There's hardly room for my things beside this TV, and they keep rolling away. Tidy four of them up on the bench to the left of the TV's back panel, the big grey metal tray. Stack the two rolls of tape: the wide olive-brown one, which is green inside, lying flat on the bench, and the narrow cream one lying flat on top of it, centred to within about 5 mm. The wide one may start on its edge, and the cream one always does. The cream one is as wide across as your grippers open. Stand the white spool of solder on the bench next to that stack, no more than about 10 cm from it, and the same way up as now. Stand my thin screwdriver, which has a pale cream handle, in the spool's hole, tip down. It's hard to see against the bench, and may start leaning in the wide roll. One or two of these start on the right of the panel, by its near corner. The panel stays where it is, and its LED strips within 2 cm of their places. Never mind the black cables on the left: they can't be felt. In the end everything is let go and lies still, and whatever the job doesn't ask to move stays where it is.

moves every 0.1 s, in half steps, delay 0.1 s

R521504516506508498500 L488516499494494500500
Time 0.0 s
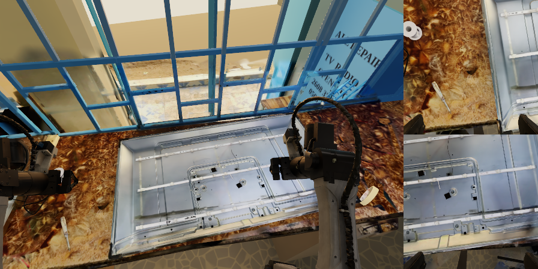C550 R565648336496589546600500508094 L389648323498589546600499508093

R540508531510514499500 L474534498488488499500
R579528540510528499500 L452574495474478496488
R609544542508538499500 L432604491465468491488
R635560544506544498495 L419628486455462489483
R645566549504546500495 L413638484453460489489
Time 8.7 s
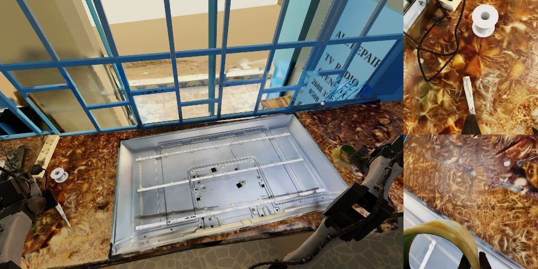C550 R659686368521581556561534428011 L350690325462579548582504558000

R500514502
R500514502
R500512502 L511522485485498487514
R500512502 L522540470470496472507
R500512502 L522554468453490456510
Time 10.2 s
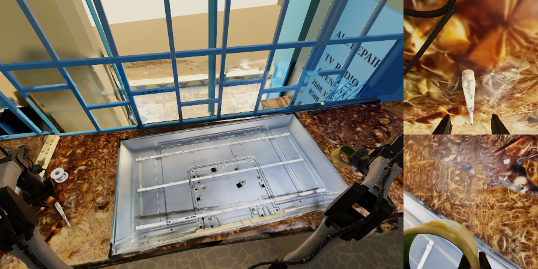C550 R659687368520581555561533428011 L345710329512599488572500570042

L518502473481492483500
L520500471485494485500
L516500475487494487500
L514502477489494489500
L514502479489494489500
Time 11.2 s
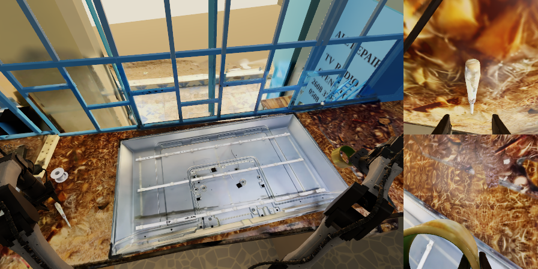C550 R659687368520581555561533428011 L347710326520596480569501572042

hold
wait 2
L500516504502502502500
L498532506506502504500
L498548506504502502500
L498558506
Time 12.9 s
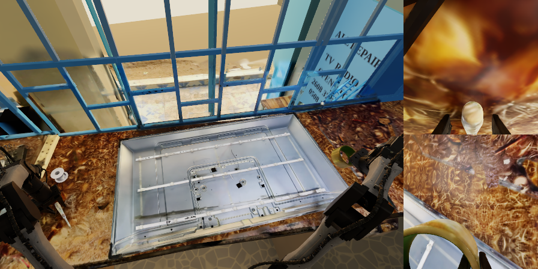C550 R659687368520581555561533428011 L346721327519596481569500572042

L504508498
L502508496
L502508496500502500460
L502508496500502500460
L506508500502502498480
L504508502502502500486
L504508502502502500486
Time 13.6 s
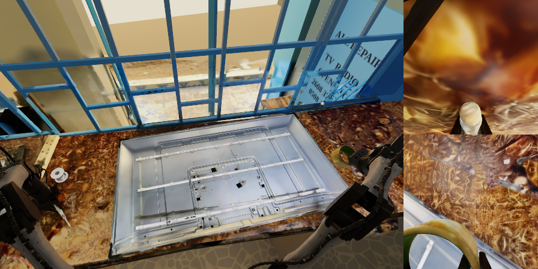C550 R659687368520581555561533428011 L346721326519596480570501572016

L502508500502502498486
L502508500
L502508500
L504508502
L504508502
L504508502
L504508502
L502508502
L502508500
L504486500
L506464498500502498490
L486436525517504511490
L464406552534506527490
L459380565559510546490
L461358569578512562490
L473352562587514570490
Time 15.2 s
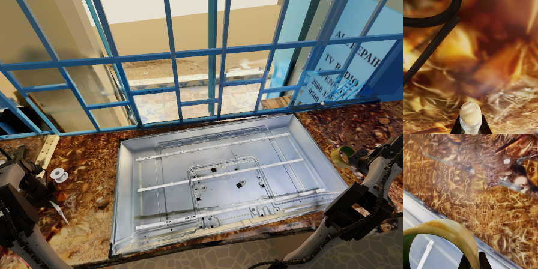C550 R659687368520581555561533428011 L344712329506600496571499571016

L471358568591516577490
L466366576593516579490
L464364578594514581490
L464360580596512581490
L468350580596512583490
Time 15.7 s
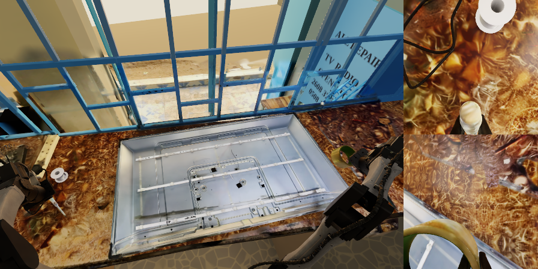C550 R659687368520581555561533428011 L345696334470586542577495564016

L473358574591512577490
L477368569583510570490
L480386559570508559490
L484396553561506551490
L485404543549504542490
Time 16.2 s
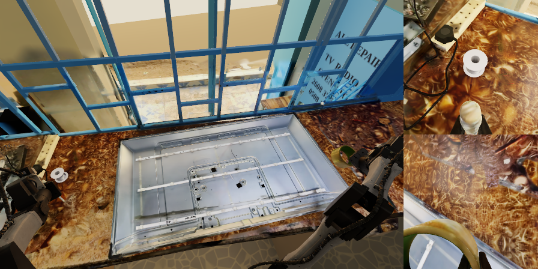C550 R659687368520581555561533428011 L345690341454555570582496557016

L488416533540504535490
L486426525530502528490
L489438519522500522490
L491444517519500517490
L493450514515500515490
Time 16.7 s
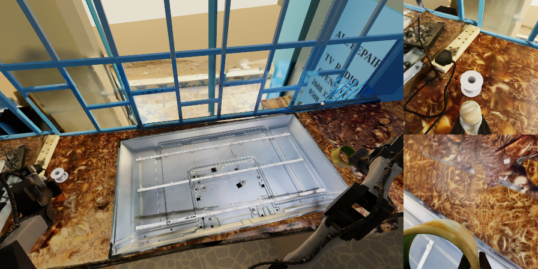C550 R659687368520581555561533428011 L344685344450542576583497556016

L493454512513500515490
L493456512513500513490
L493460510511500513490
L493466508509500511490
L496474506508500507490
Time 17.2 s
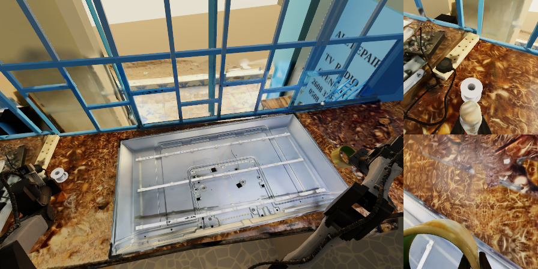C550 R659687368520581555561533428011 L343682345449537577583499555016

L498482504504500504490
L500486502
L500490500
L500490500
L500492500
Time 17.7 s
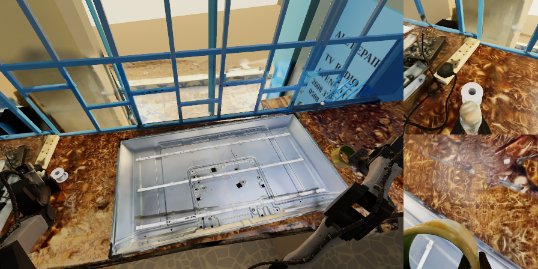C550 R659687368520581555561533428011 L343680345448535578583500555016

L500494500
L498496500
hold
hold
hold
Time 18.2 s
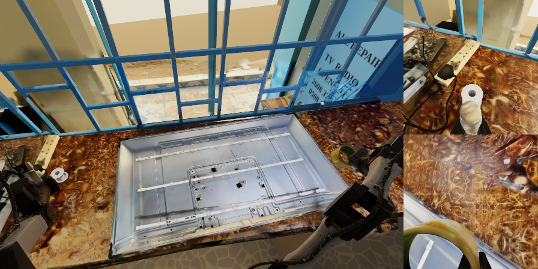C550 R659687368520581555561533428011 L343679345448534578583500555016

hold
hold
hold
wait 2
L489500519
L477500536
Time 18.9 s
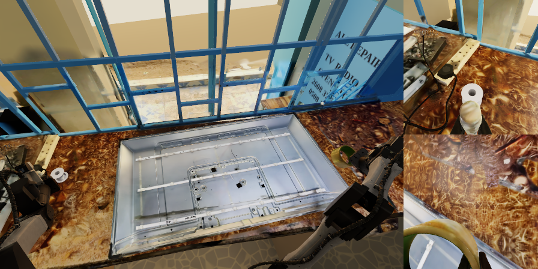C550 R659687368520581555561533428011 L343679346448535578583500555016

L459506563
L450524579496500500490
L448530584
L448524584
L459516571500500502490
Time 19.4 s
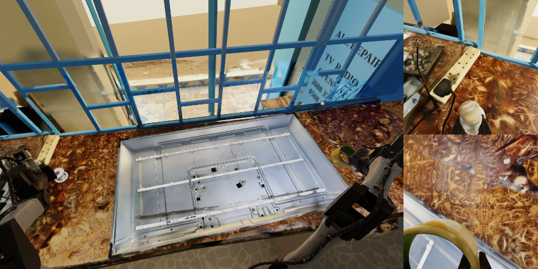C550 R659687368520581555561533428011 L333679360448534578583500555016

L468514556
L486522531
L495524516
L500528506
L500528504
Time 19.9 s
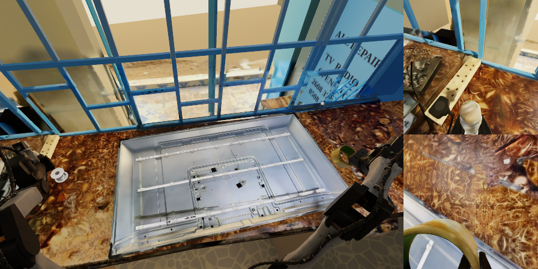C550 R659687368520581555561533428011 L329677367448532579583501555016

L500528504
L500528504
L500524504
L500516504
L500504502
hold
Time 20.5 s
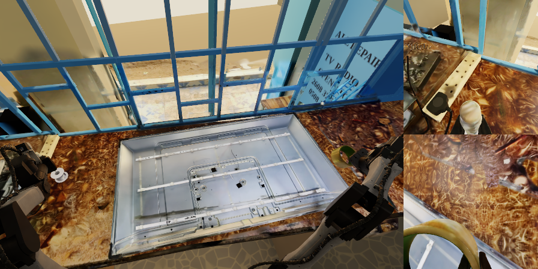C550 R659687368520581555561533428011 L329681367448535578583501555016

hold
hold
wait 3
L500504500500500502490
L500508502
L500516500
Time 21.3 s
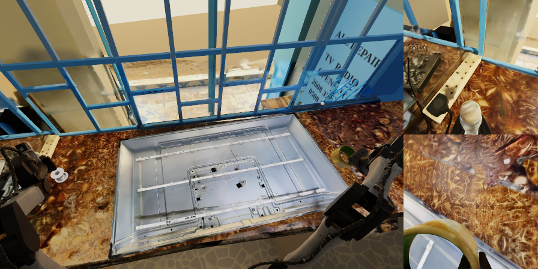C550 R659687368520581555561533428011 L329680368447533578583501555016

L500524500
L500528496
L502532494
L505534492
L505536492496500496490
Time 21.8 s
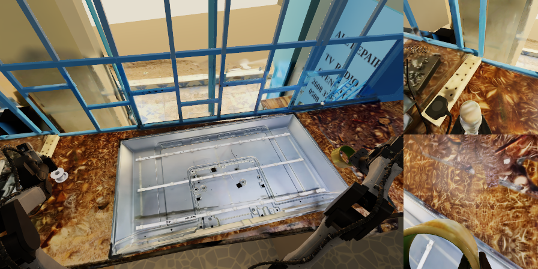C550 R659687368520581555561533428011 L329682368447532579583502555016

L505536492494500496490
L502536494494500494490
L502536494495500492490
L502540494493500491490
L503540492493500489490
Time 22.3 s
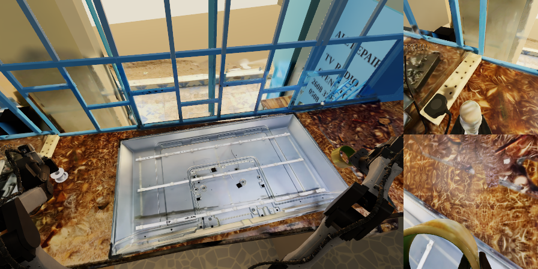C550 R659687368520581555561533428011 L329684368447532579583502555016

L500546494491500487490
L498552494489500485490
L498554494487500485490
L498560494487500481490
L501566492485500479490
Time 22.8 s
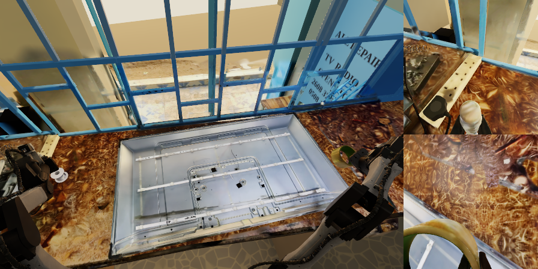C550 R659687368520581555561533428011 L328684369447531579583502555016

L501570492483500479490
L501576490482502477490
L501580488480502474490
L503584486480502474490
L501586484480500472490
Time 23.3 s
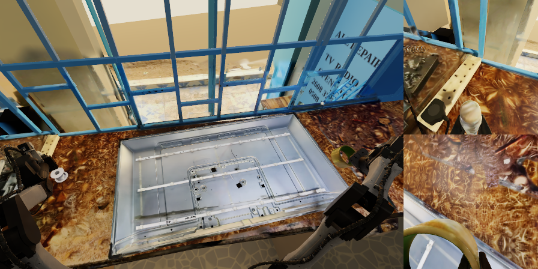C550 R659687368520581555561533428011 L327684371448532579583500555016

L501590482480500472490
L503590482478500474490
L506590478478500474490
L508590476478500476490
L508590476478500476490
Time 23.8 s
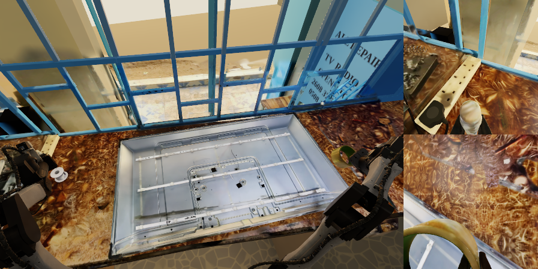C550 R659687368520581555561533428011 L326684372448532579583498555016

L508590476478500476490
L508590476478500476490
L500500500500500500490
hold
hold
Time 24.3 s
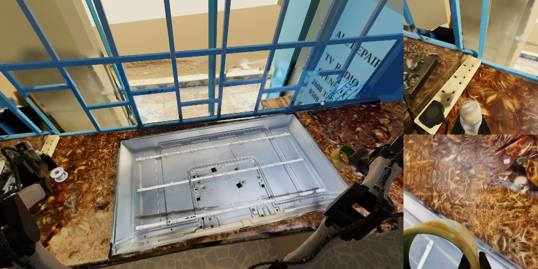C550 R659687368520581555561533428011 L326684372448532579583497555016

L498504498
L498504498
L498498498
L500490498
L507486490496500500490
L511484483494500502490
L520482473494500504490
L527480466492500503490
L525482466494500506490
L520486471496500506490
L515492481
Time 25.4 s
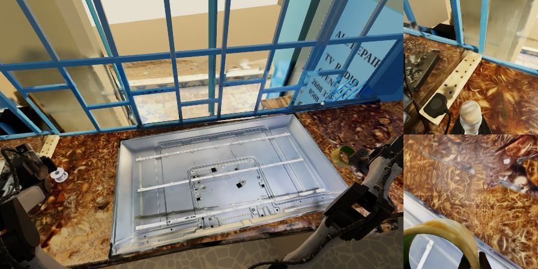C550 R659687368520581555561533428011 L328685368448536578583500555016

L511490487500500504490
L509476493504500504490
L506470496506500506490
L506470496506500506490
L506470496506500506490
L506468496506500506490
L504468496506500506490
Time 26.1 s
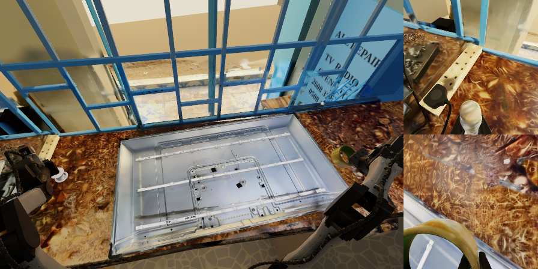C550 R659687368520581555561533428011 L329688366449538577583501555016

L504466496506500506490
L502468498506500504490
L500478500506500502490
L500494500
hold
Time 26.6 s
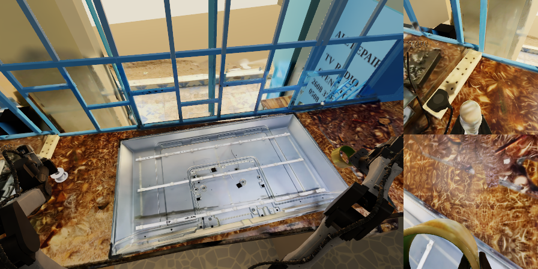C550 R659687368520581555561533428011 L329683366448534578583502555016

L500506500
L500504500
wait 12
L498506502
L498508506500498502490
L500512506
L500518506
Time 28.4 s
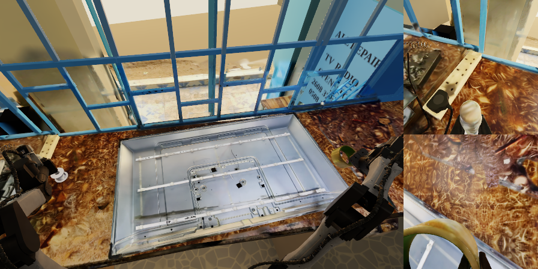C550 R659687368520581555561533428011 L329682366447533578583501555016

L500526504
L500532502
L502534502
L502532502496500498490
L502528502
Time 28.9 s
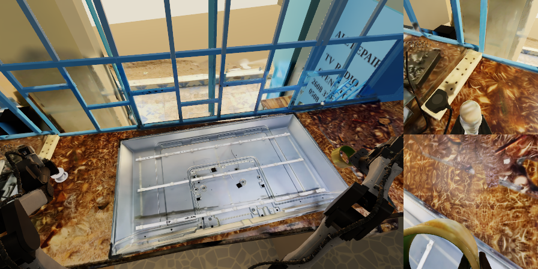C550 R659687368520581555561533428011 L329685366447533578583501555016

L500522502
L502518502
L502518502
L502518502
L502518502
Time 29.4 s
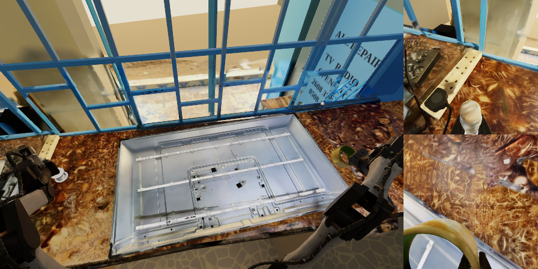C550 R659687368520581555561533428011 L329686366447533578583501556016

L502516502
L502510500
hold
hold
hold
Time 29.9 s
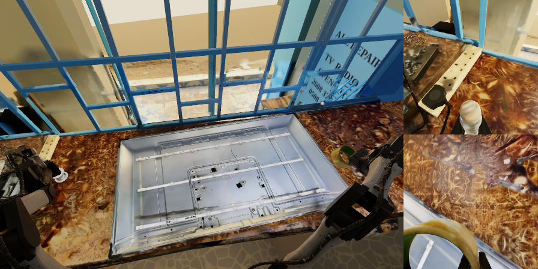C550 R659687368520581555561533428011 L330688366448535578583501555016

hold
L498504502498500498490
L498510502496500494490
L496516502495500492490
L496516502495502492490
L494514506495502490490
L491510507495502490490
L491506509497502490490
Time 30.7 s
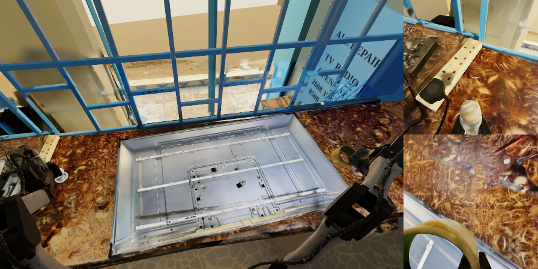C550 R659687368520581555561533428011 L330692366449539576583500556016

L491508507497502490490
L489510507497502488490
L490508505497502490490
L486506505497502490490
L484502505497502490490
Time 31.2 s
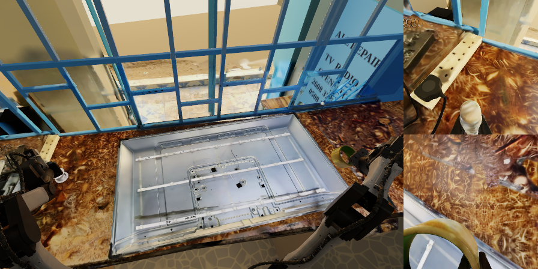C550 R659687368520581555561533428011 L329694368450543575583497556016

L486500505499502492490
L488500503498502494490
L492500499
L492500499
L492500499
L492500499
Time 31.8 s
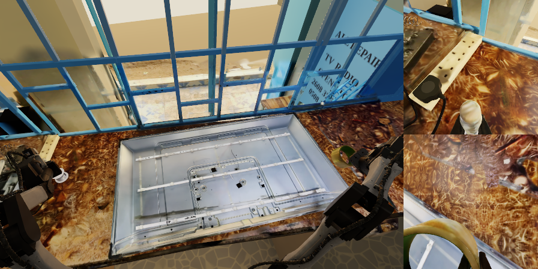C550 R659687368520581555561533428011 L328694368451544575583496556016

L492500499
L494500500
hold
hold
hold
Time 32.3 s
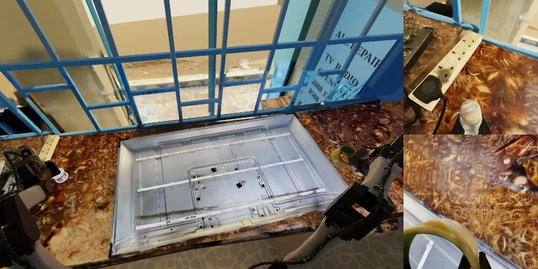C550 R659687368520581555561533428011 L327694368453546575583495555016

hold
L500500500500500500531
L500498500500500500531
L500500500500500500524
hold
hold
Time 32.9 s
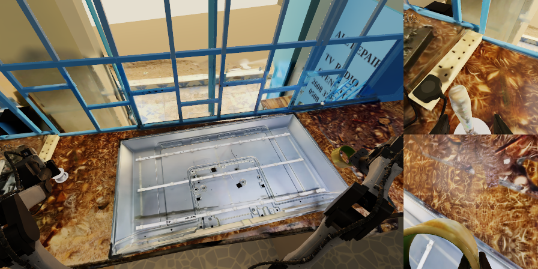C550 R659687368520581555561533428011 L327695368453546575583495555045

hold
R485490509510502503491 L507492490
R471482516520504503491 L514488479
R421480512525504514491 L520482467
R385470512529502520491 L529474456
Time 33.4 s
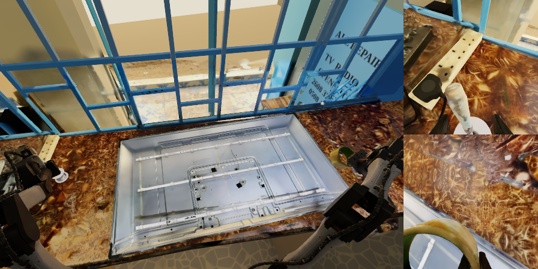C550 R655689366519580557558538428011 L328696367453547575583495555045

R351466513530498526491 L532458452502500500500
R332464518532494530491 L534452452
R326472515532492534491 L546446449510500495500
R327480510529492538491 L560444444517500487500
R329484508525488540491 L602448455528506474500
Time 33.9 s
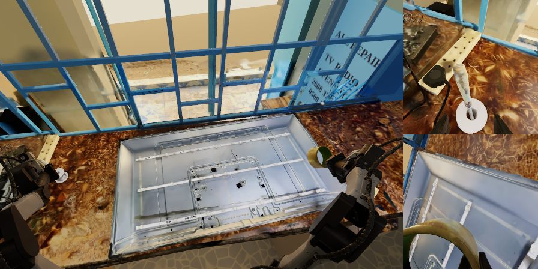C550 R622684364503573568552558437011 L335688358454545576583491556045

R327484508523486542491 L636450472537512465500
R327482508519482543491 L667456486541520455500
R325482505517480545491 L685454499544526449500
R325482503513476545491 L683450499542530445500
R324484499509472547491 L681446495542532443500
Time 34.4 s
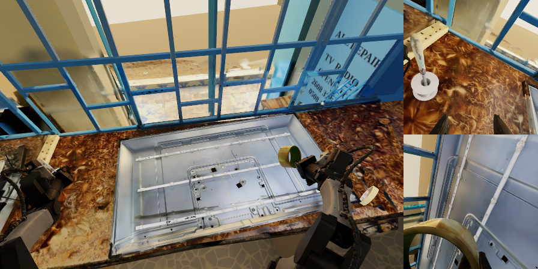C550 R587681363477563574542575449011 L364681354474538589582460541045

R324484497505468546491 L681444493539536439500
R324486495501466548491 L683446491535540436500
R322488491497464548491 L681446491529544434495
R322488489493460548491 L679446489523546433495
R322486489489458545491 L680446485517550433500
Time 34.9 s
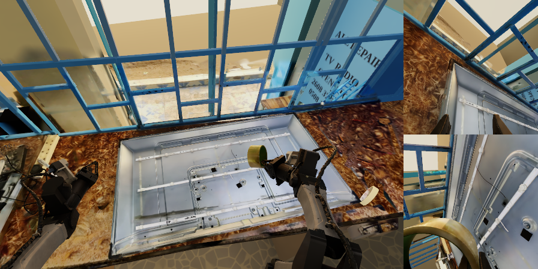C550 R552679361445552565532585458011 L399672355510523597566426511041

R324484487487456545491 L680446483513552433500
R324490487481454543491 L680448479507554434500
R326500487475452540491 L678450479501556434500
R330502490471452536491 L676456481493556435500
R334490494474454532491 L674450483489556437500
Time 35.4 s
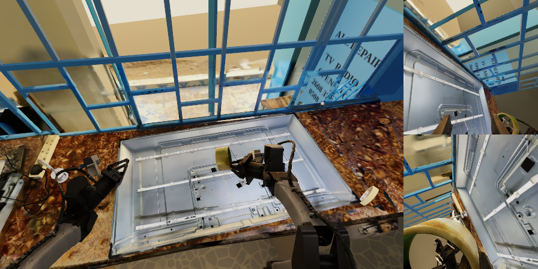C550 R517678357418542538524587457011 L435666353549512586532405494041

R356484498478460526491 L672438484488554441495
R374486499480464523491 L668436484488554445495
R408494501483474515491 L646444484487548455500
R432500501487480511491 L625452485489540463500
R460504501489488507491 L591460487492530473500
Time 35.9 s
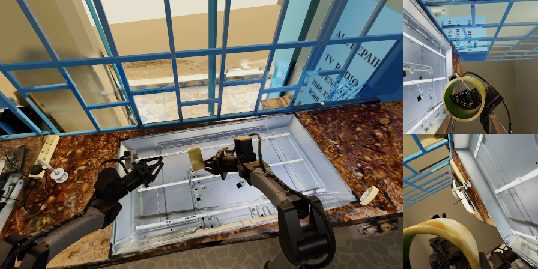C550 R494676356407535516524585453011 L467660353576502565501400501036

R476506502494492506491 L567464487497522480500
R484506505496494504491 L539474487501514486500
R486506505496496504491 L521478487503508492500
R486508505496496502491 L513482487504506494500
R486508505496496502491 L511482489504504496500
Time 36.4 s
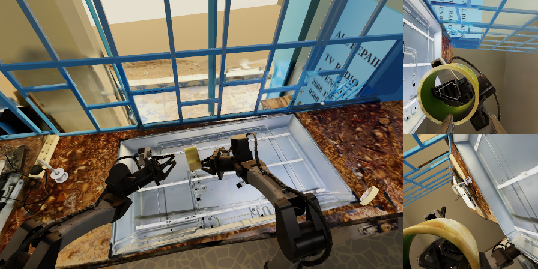C550 R492675356407533514523585452011 L474658352581498559494400505036

R488508503 L511482489504504496500
R494504502 L511484489504504496500
L509484491506502496500
L505486492
L500490496
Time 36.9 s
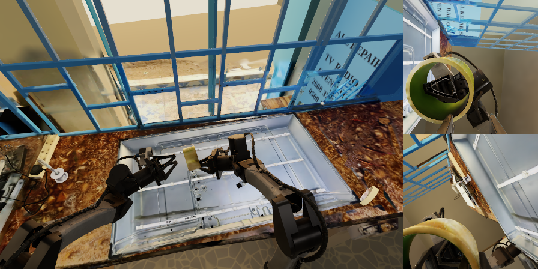C550 R491676356406533512523584451011 L475657351582496557493400504036

L498494498
hold
hold
hold
L505504514500506498500
L514508531500512494500
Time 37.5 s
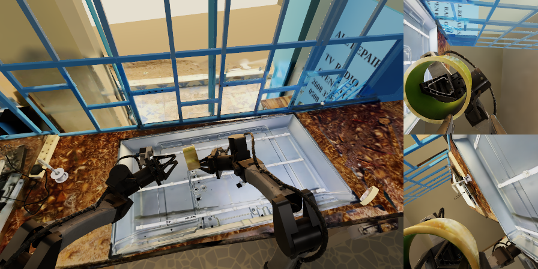C550 R491676356406533512523584451011 L476656351582495557492400503036

L531506540500512494500
L543512541498508498500
L540506531
L538502525500504500500
L533508520
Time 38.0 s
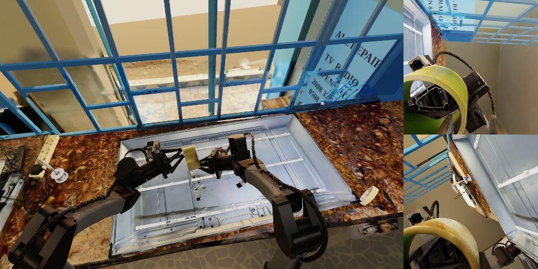C550 R491676356406533512523584451011 L483654357585490552489401500036

L527518520
L517518515
L509520513
R500504500 L507520511
R500504500 L507520511
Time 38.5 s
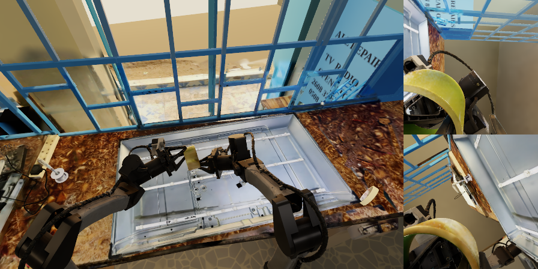C550 R491676356406532512523584451011 L485653358585490551489401500036

L507520511
R500504500 L507520511
L505520508
L502516506
L498510506
L498504504
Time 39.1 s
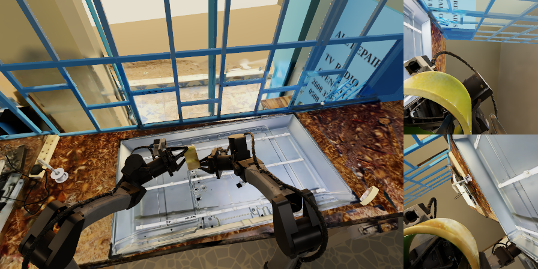C550 R491676357406533512523584451011 L486656359585492552490401502036

hold
hold
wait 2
L498500500502500500465
L500500500502500500465
L500498500502500498485
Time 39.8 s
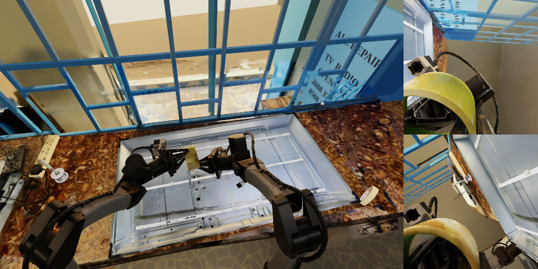C550 R490676356406532510523583449011 L486656359585493552491400501009

R502502502 L498496498498500498492
R502504504 L498496500498500498492
R502504504 L500496498498500498492
R502502502504500498530 L500496498
R502502502504500498530 L500496498
R502502502502500500522 L498496500
L498496500
